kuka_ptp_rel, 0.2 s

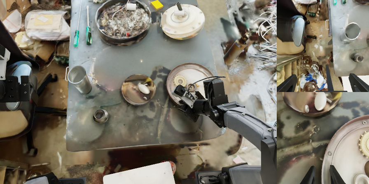R joints 10 85 35 -9 -27 -39, 294 -173 36, 36 54 -76, 83 -56 -1, 27. L joints 13 78 98 -83 6 12, 283 357 296, 46 0 -89, -1 -100 -1, 92. Camera 6 10 885, 39 -2 -92, -5 -100 0

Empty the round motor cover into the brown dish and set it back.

R: PTP_REL {A1 -0.01, A2 0.20, A3 0.06, A4 -0.12, A5 -0.04, A6 -0.05}
R: GRIP(26.9)
L: GRIP(92.0)
